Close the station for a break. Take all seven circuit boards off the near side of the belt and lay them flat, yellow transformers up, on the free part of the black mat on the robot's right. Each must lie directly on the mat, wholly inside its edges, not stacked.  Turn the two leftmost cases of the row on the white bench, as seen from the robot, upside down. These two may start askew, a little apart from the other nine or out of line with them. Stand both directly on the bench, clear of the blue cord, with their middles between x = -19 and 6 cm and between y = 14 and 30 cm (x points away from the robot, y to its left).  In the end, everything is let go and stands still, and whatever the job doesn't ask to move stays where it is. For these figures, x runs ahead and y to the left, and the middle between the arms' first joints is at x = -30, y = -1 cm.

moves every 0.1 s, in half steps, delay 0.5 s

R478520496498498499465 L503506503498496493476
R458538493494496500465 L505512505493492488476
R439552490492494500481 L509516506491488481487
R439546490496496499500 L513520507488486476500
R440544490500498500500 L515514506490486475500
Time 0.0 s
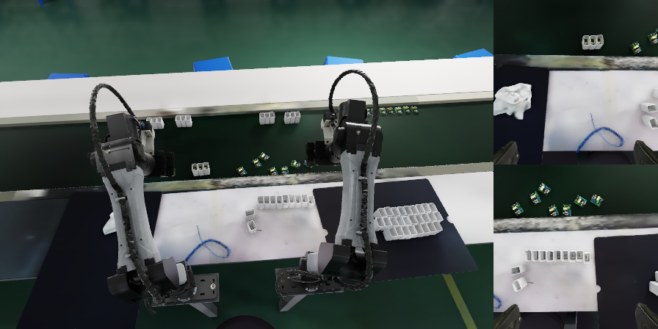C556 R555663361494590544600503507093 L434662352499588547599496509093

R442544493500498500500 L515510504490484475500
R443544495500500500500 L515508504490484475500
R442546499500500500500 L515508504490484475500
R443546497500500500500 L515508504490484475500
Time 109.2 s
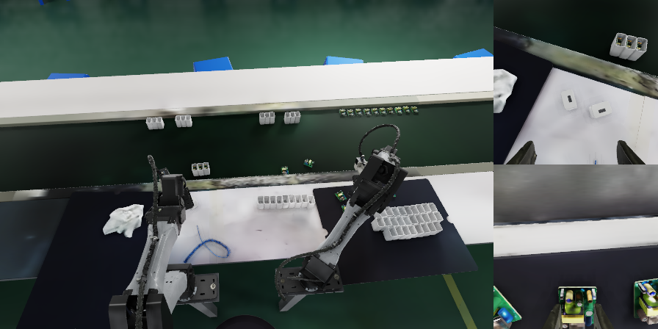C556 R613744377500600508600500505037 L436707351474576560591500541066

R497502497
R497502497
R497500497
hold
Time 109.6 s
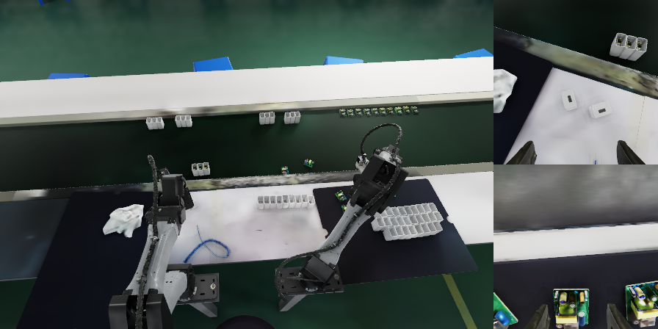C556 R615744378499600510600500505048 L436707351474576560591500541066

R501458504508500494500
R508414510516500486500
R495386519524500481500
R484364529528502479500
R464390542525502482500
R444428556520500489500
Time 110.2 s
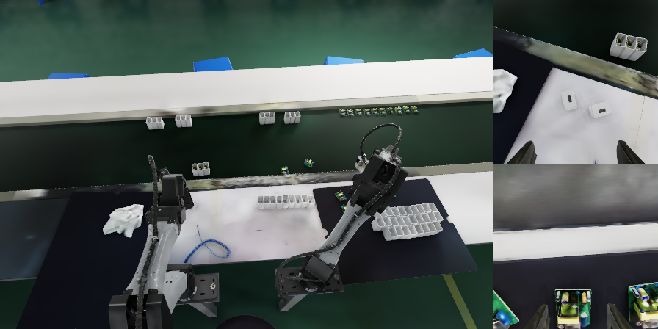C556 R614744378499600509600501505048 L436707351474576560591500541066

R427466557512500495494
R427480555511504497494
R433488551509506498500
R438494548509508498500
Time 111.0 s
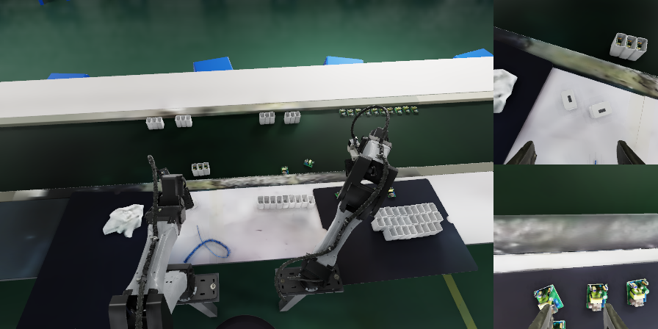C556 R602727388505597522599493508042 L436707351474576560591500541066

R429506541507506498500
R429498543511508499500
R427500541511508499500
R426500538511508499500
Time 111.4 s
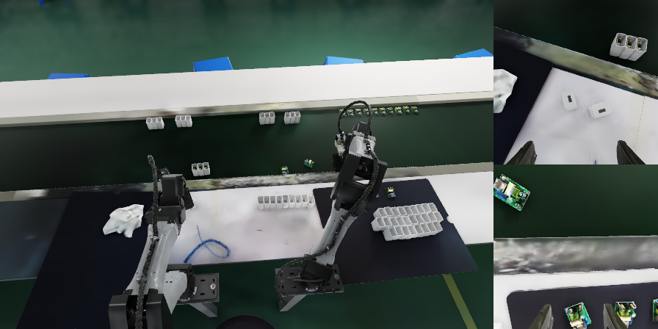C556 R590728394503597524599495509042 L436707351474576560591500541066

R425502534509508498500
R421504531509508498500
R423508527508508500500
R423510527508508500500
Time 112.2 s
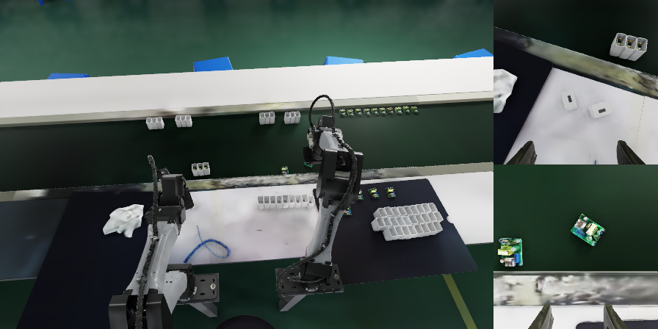C556 R563729405499596528599498511042 L436707351474576560591500541066

R467514516507510498500
R476514519507510498500
R481516518505510497500
R486516515505508497500
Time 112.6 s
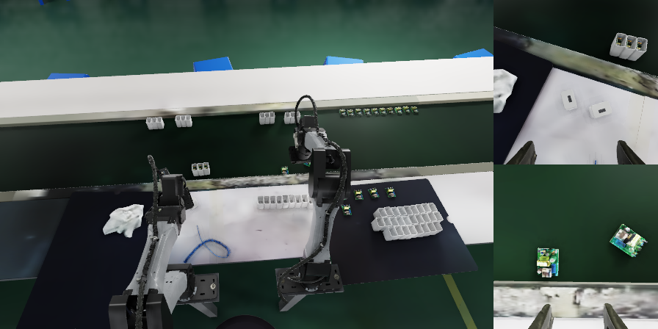C556 R550732407496596528599501511042 L436707351474576560591500541066

R486518515503508497500
R491512518505506495500
R494508521507506496500
R496508522507506496500
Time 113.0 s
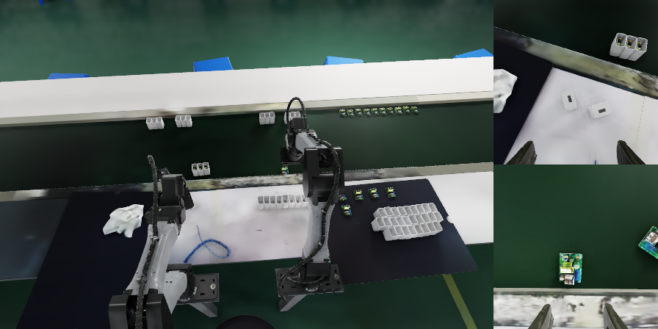C556 R543735407495596527600502509042 L436707351474576560591500541066

R498504524507504496500
R498504524507504496500
R498504522507504496500
R499506520505504495500
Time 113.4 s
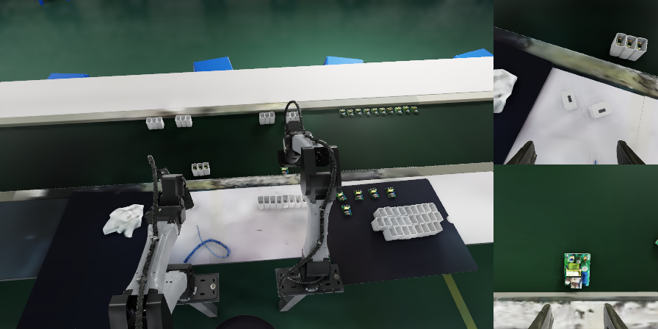C556 R540740406496597523600503507042 L436707351474576560591500541066

R499502520507504496500
R499496520508502494500
R499492518510502494500
R499490520510502494500
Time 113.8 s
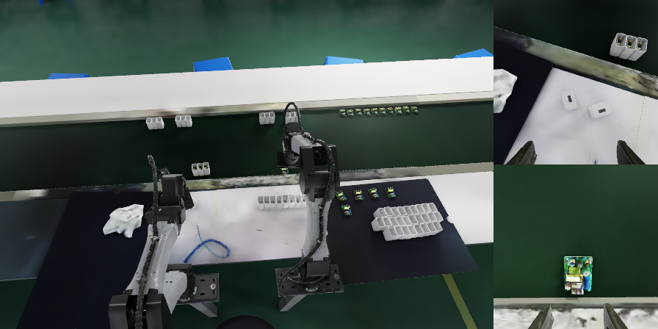C556 R540742406496598522600503507042 L436707351474576560591500541066

R499490520509502496500
R499490518509502496500
R500490516507502496500
R500492515507502498500
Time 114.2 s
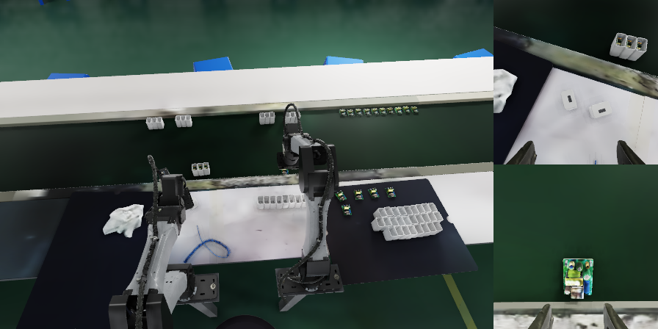C556 R540744406496598521600503506042 L436707351474576560591500541066

R501492511
R500496506
R501496502
hold
hold
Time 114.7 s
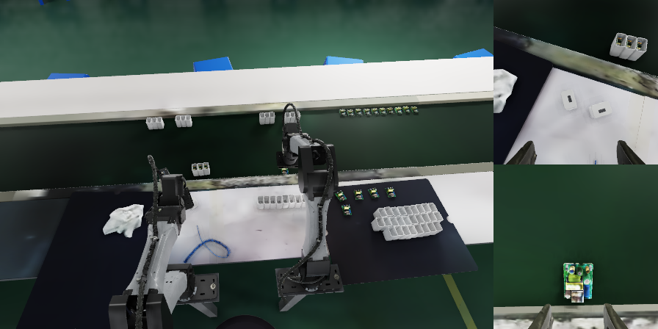C556 R540744408497597523600501506042 L436707351474576560591500541066

hold
R502510499
R503520497498500499500
R503522495
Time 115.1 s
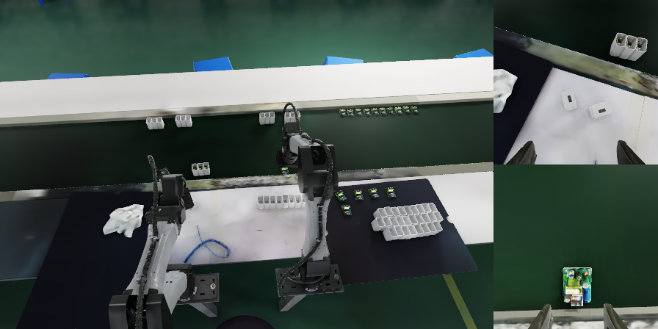C556 R540743409498597525600501506042 L436707351474576560591500541066

R504530491494498500500
R503538488490500499500
R504540486490500499500
R503536488490500499500
R504530491492500500500
R504526493492500500500
R504528491492500500500
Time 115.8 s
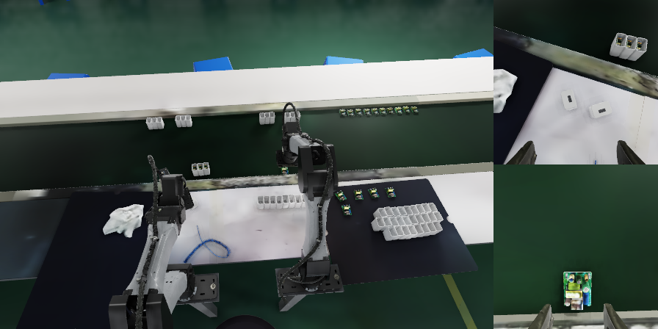C556 R540744410498597526600501506042 L436707351474576560591500541066

R503530488490498499500
R504526486490498499500
R504522486492500500500
R504518486492500500500
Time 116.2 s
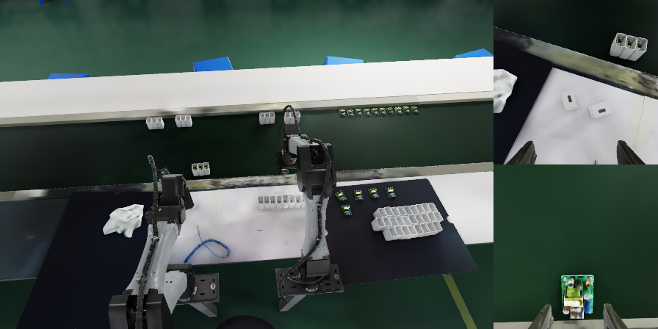C556 R540747409498597523600501506042 L436707351474576560591500541066

R504516486492500500500
R504516486492500500500
R504516485492500500500
R504516485492498500500
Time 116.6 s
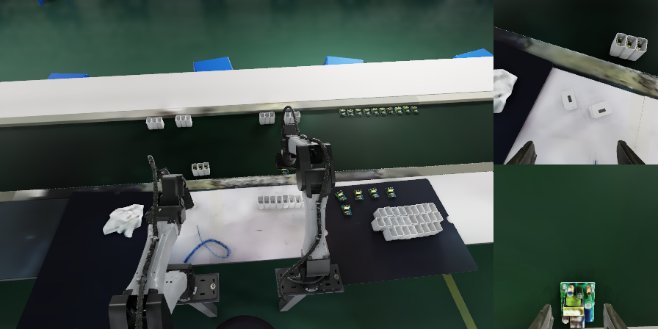C556 R540749410498597522600501506042 L436707351474576560591500541066

R501510488
R500506492
hold
hold
hold
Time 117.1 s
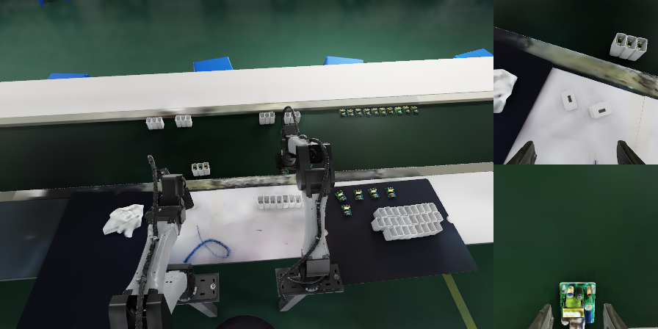C556 R540750409498598521600500506042 L436707351474576560591500541066

R500500500500500500460
R500500500500500500460
R500500500500500500475
R500500500500500500475
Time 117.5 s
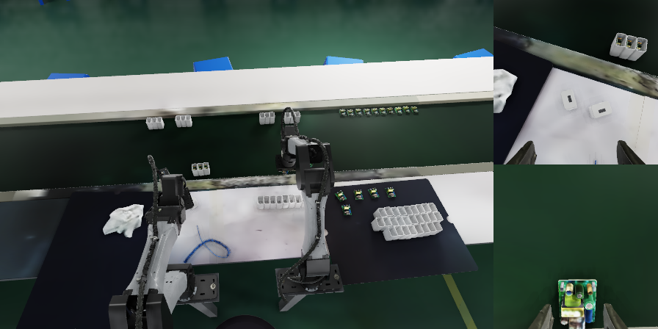C556 R540751408499598519600500506042 L436707351474576560591500541066

R500500500500500500475
R500458508510500501490
R498414516520500501490
R501372513529502501490
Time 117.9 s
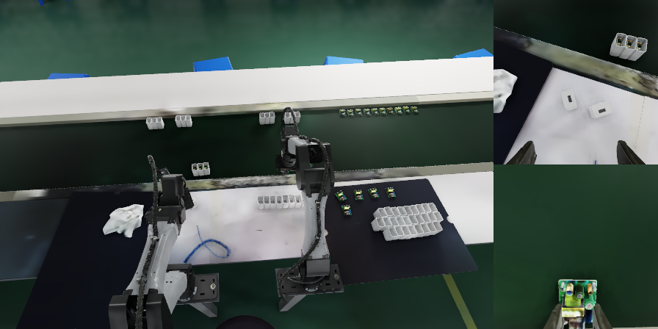C556 R540751408499598519600500506025 L436707351474576560591500541066

R505332512539502502490
R525332500541506502490
R541354486537510501490
R561398473527514501490
R569426466520516501490
R570446461518518501490
R569450458519518499490
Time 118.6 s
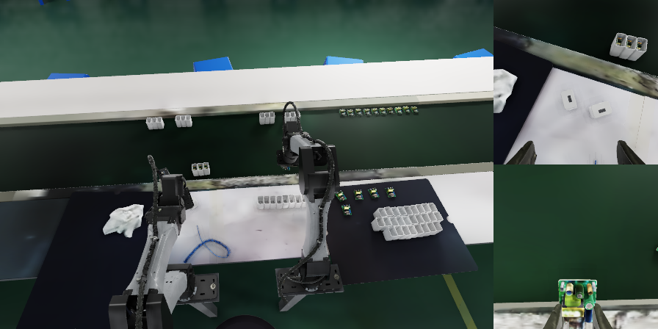C556 R540737408498596528600500506025 L436707351474576560591500541066

R567452458519518499490
R567454460519518499490
R565462457517518498490
R564468453515518498490
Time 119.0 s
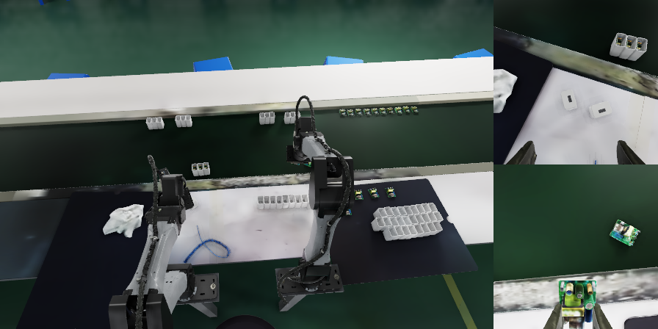C556 R549723402500593537600500499025 L436707351474576560591500541066

R561472450516518496490
R559474447516518496490
R556476444518520496490
R554478444518520496490
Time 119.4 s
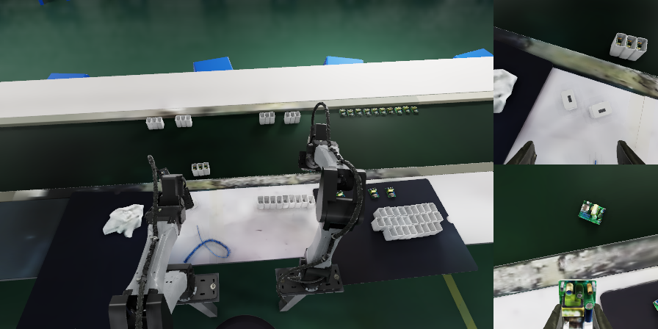C556 R560720393504592539599500489025 L436707351474576560591500541066

R551486441516520496490
R548490442514520495490
R544502443509520496490
R540512444507518498490
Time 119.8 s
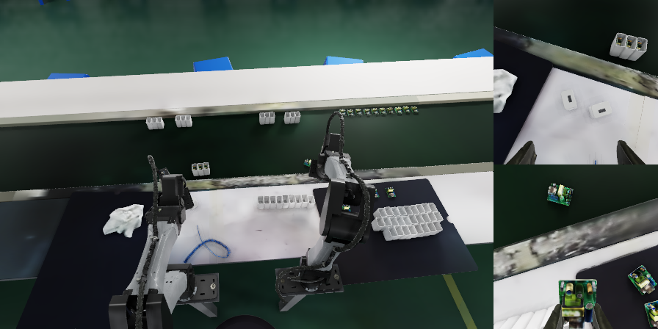C556 R569720382509591540598500478025 L436707351474576560591500541066

R531530452500516500490
R523544459495512503490
R515548473493508504490
R511554480490506506490
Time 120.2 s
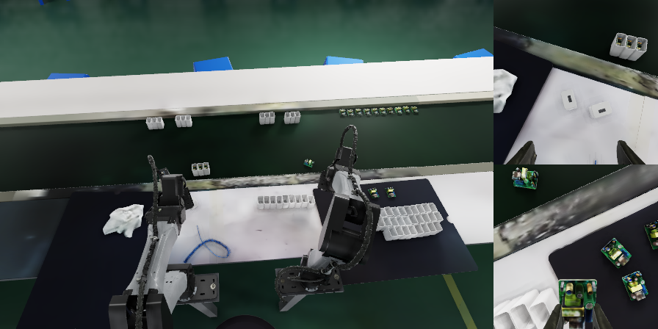C556 R577721370514591539594500467025 L436707351474576560591500541066

R507536489495504503490
R505532495495504503490
R506526500497502503490
R508524502
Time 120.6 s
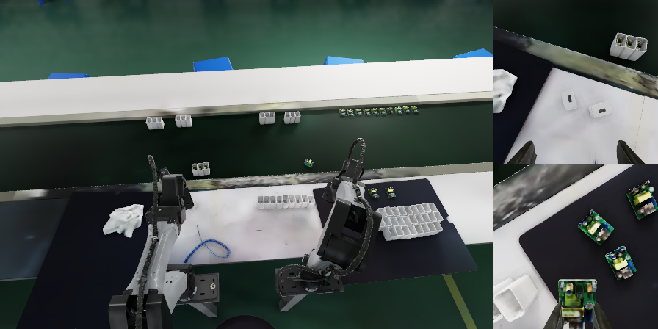C556 R581728360515593533591500459025 L436707351474576560591500541066

R507520504498502501490
R508514508500502500490
R508512510500502500490
R509510513500502500490
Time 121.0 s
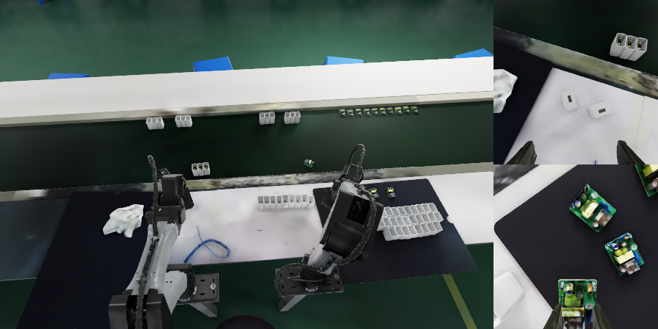C556 R581735357512596526590500457025 L436707351474576560591500541066

R510504517502502501490
R511502520
R510504517502502499490
R510506515502502501490
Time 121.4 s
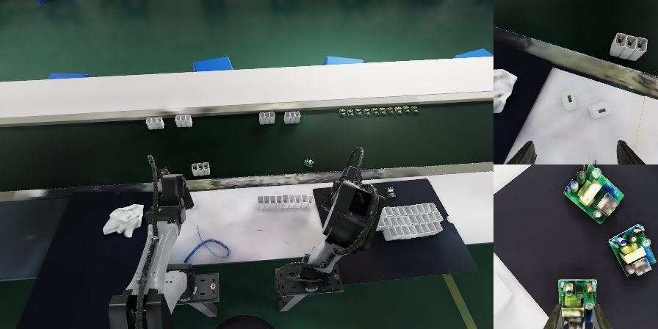C556 R581740355510598520590500457025 L436707351474576560591500541066

R510502515
R510494515
R509490513507502498490
R509492513507502498490
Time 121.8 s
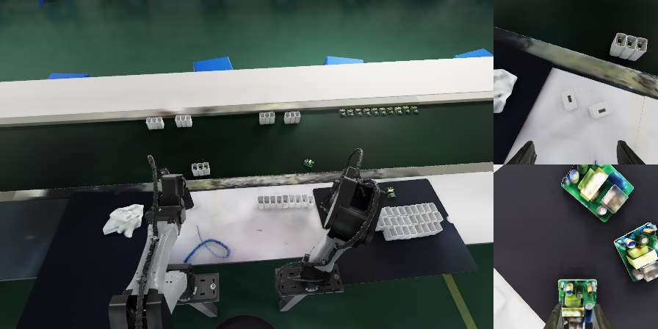C556 R581743355508598517590500457025 L436707351474576560591500541066

R509492513507502498524
R509490513507502498524
R507492512505502497521
R506492510
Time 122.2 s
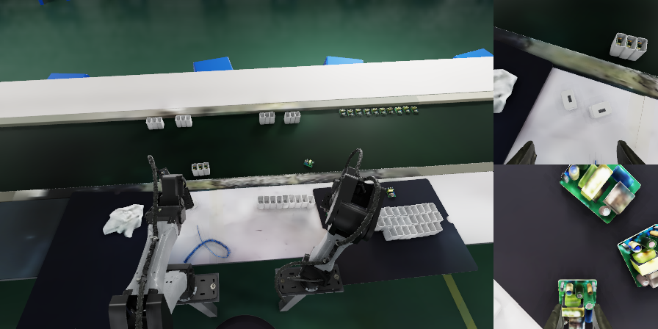C556 R581745355507599515590500457025 L436707351474576560591500541066

R504494507
R501496504
hold
hold
hold
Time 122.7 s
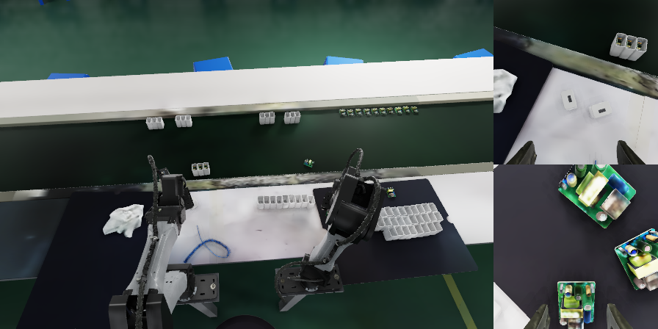C556 R582744356508598516590500457048 L436707351474576560591500541066

hold
hold
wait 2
R504456507516500494500
R507414512531500485500
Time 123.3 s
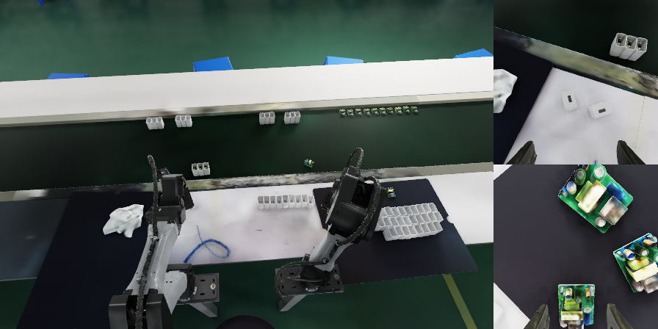C556 R582744357508598517590500456048 L436707351474576560591500541066

R503406528531500485500
R496430532521500489500
R490482545502500501500
R486508560493500504500
R489514574491500504520
R489516574491502504520
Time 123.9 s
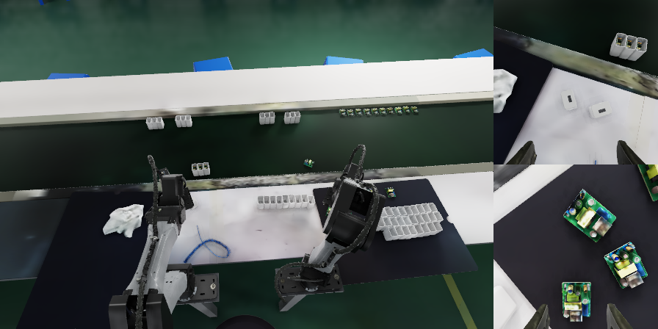C556 R584735360514595528590500456048 L436707351474576560591500541066

R487516571493502502510
R487516573493504502500
R483518574493504502500
R479520573493504502500
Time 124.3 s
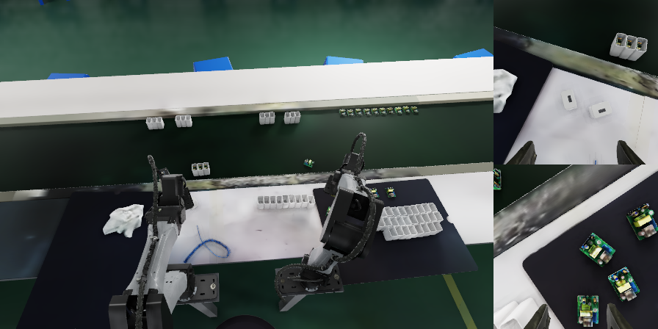C556 R583727370516592536590501457052 L436707351474576560591500541066

R477522572494504500500
R476526568494504500500
R474530568494504500500
R472534567494504500500
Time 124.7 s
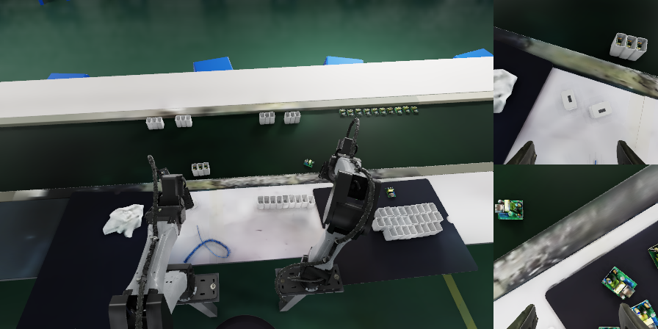C556 R582726385515592537590503457067 L436707351474576560591500541066

R468538566494504500500
R466542566494504500500
R469548556492504500500
R471552546490506499500
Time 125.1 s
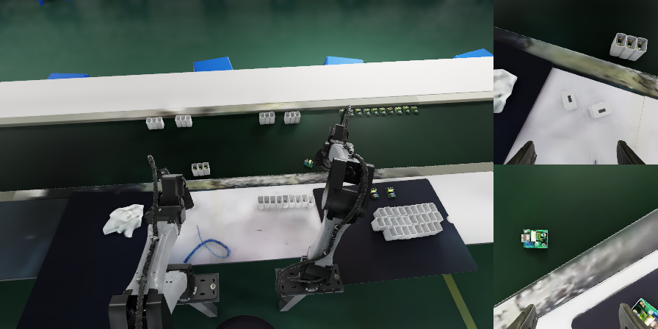C556 R578726399514591538590504457067 L436707351474576560591500541066

R484546523490504499500
R486550513488504499500
R490552508488504499500
R492550508490504499500
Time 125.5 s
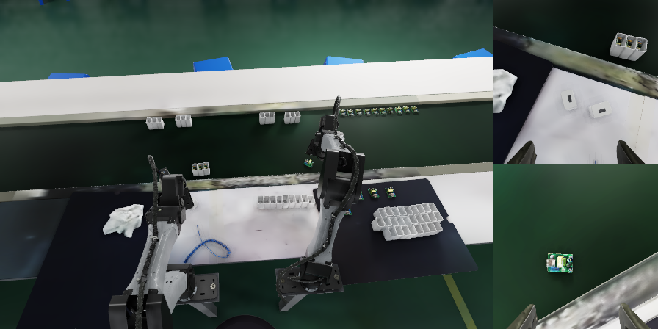C556 R573728413514591540590505456067 L436707351474576560591500541066

R489556501488502499500
R493556496488502499500
R494550498488502499500
R495550495488502497500
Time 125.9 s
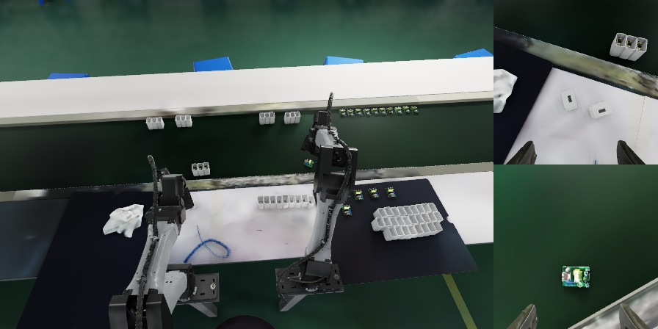C556 R570731419514591539589506455067 L436707351474576560591500541066

R496548493488500497500
R496550491488500497500
R498550491488500499500
R498552491488500497500
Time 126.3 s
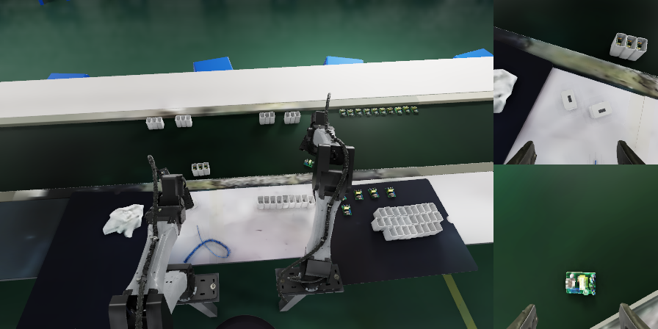C556 R569734421514592538589506454067 L436707351474576560591500541066

R498546491490500497500
R497540489490500497500
R498534491492500498500
R498534491492500498500
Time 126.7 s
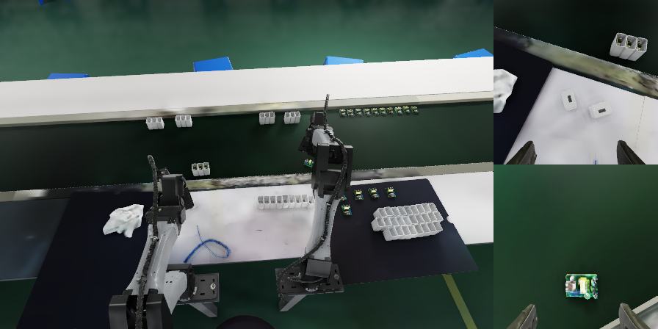C556 R569737421514592536588505453067 L436707351474576560591500541066

R498534491492500498500
R498534491492500498500
R498530493492498498500
R497518495
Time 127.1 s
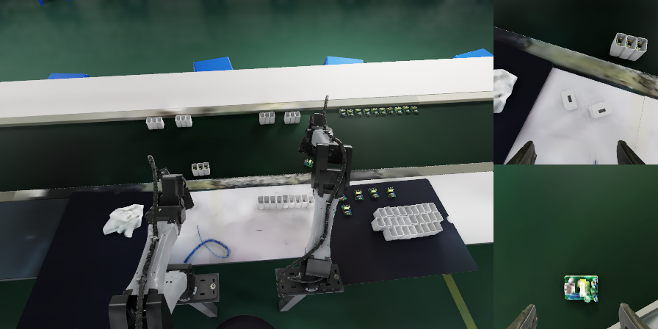C556 R569739421514593535588505453067 L436707351474576560591500541066

R498506499
R499496502
R502496501
hold
hold
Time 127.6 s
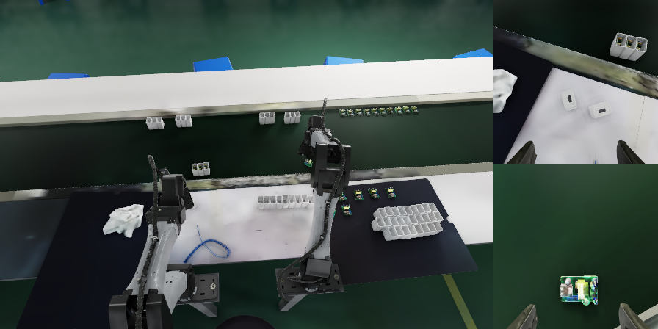C556 R568743420514594532588503453067 L436707351474576560591500541066

hold
R501510496
R502522494498498499500
R502522494
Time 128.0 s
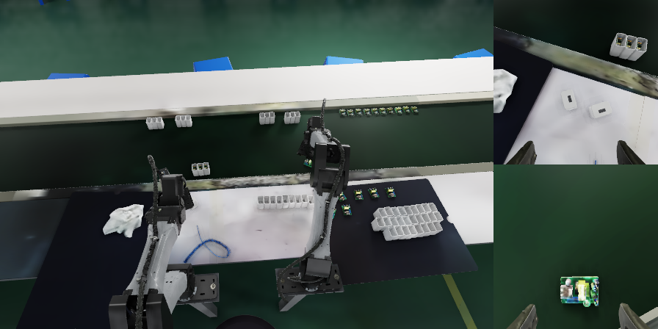C556 R568743420514594532588502453067 L436707351474576560591500541066

R502530492496498501500
R503536490494498500500
R503538490494498500500
R502534492
R501530496496498501500
R502524499
R502526499
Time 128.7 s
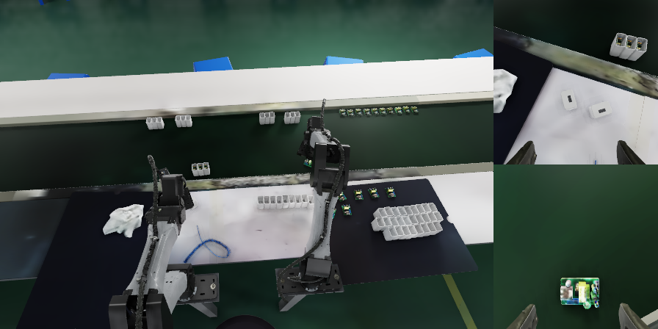C556 R568744420514594531589502454067 L436707351474576560591500541066

R502522501498500501500
R503514503
R503510503
R503508503
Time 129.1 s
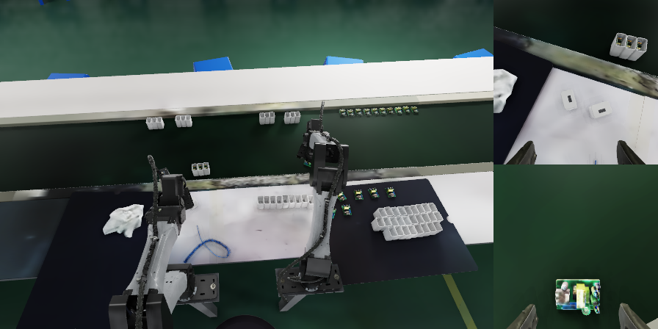C556 R568748419514595529589500455067 L436707351474576560591500541066

R502506501
R504506501
R502508501
R502506501
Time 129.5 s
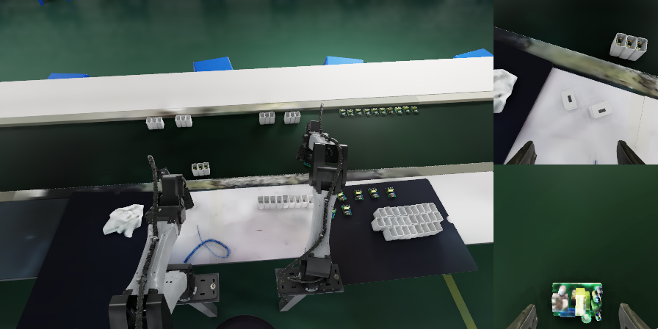C556 R568750419514595527589500455067 L436707351474576560591500541066

R499506502
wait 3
R499504502
R499510502498500501500
R498510499
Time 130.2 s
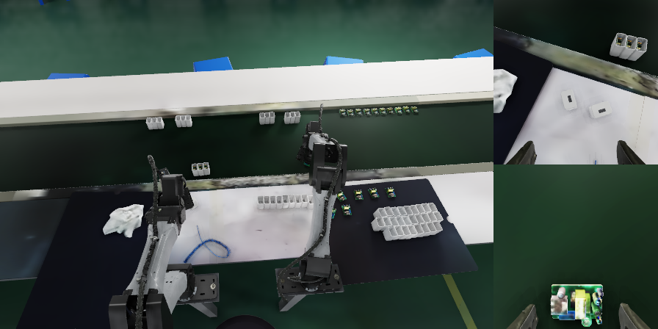C556 R568751419514595527589500455067 L436707351474576560591500541066

R497516497
R498518493
R498514493
R498516493496500501500
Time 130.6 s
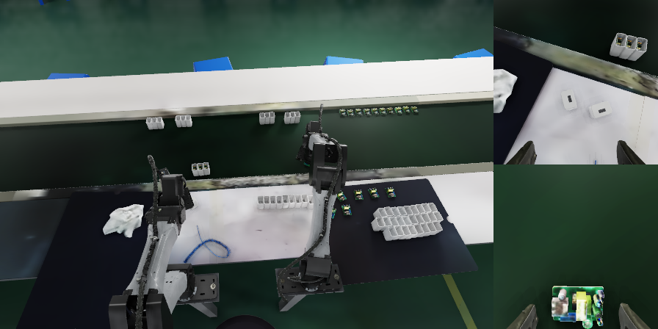C556 R568752419514595527589500455067 L436707351474576560591500541066

R498524491494500500500
R498528491493500502500
R500500500500500500500
R500500500
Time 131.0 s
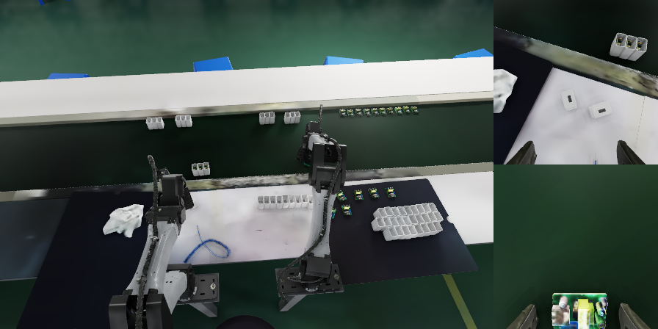C556 R568753420514595527589500455067 L436707351474576560591500541066

hold
hold
R501502498500500500460
R499502496500500500460
